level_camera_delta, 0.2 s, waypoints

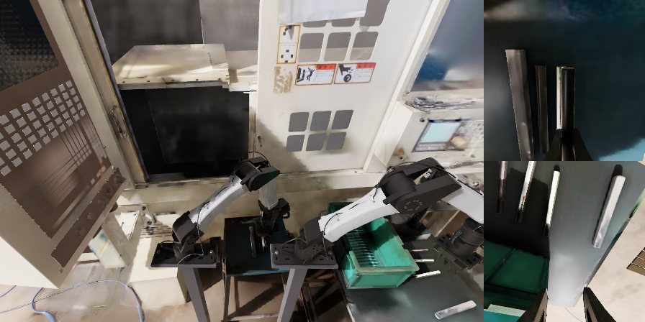R 639 718 372, 2 100 -4, 41 -5 -91, 36. L 109 973 655, -2 99 16, 100 1 10, 11. Camera 890, 0 62 78, 100 0 0

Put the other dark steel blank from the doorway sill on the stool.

R552532464507510490501 L507497500502501499489
